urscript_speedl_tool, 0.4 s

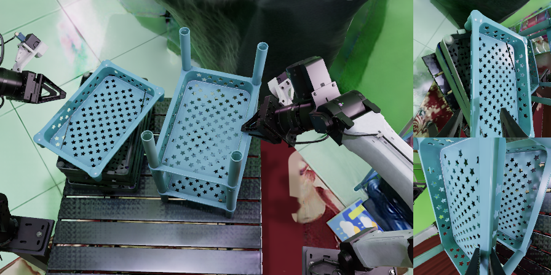R 91 777 435, -70 69 18, 67 72 -17, 11. L -342 812 545, 70 68 20, 69 -58 -43, 46. Camera 988, 0 88 47, 100 0 0

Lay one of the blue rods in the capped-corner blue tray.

speedl(in_tool([0.001, 0.000, 0.001, 0.00, 0.00, 0.00]), a=5) # right
rq_move(255) # right
speedl(in_tool([-0.034, 0.128, 0.011, -0.12, 0.21, 0.35]), a=5) # left
rq_move(131) # left
